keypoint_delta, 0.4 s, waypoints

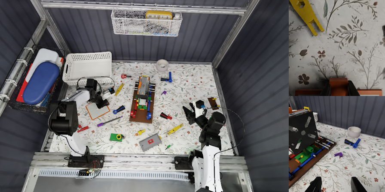R 254 780 366, -46 25 85, 88 1 48, 42. L -243 963 476, 36 91 21, 52 -1 -85, 24. Camera 981, 1 88 48, 100 -2 0

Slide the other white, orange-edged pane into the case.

R458486501507502502492514491 L504473500491500519515500478
